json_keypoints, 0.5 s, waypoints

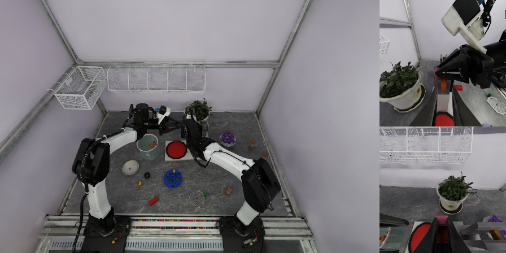R 427 -70 250, 94 6 -34, 5 -100 -2, 19. L 414 -3 251, 5 -99 -11, -100 -5 1, 24. Camera -132 -64 886, 64 0 -77, 0 -100 0
{"right": {"points": [314.6, -76.3, 290.9, 426.2, -50.1, 250.6, 428.3, -89.0, 249.9]}, "left": {"points": [407.8, 116.0, 264.8, 392.1, -4.3, 251.7, 435.9, -1.9, 251.3]}}

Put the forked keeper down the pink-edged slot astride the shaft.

{"right": {"points": [315.3, -75.6, 287.0, 425.9, -43.7, 244.4, 428.6, -95.4, 244.0]}, "left": {"points": [407.9, 116.1, 264.4, 392.2, -4.2, 251.6, 435.8, -2.0, 251.5]}}
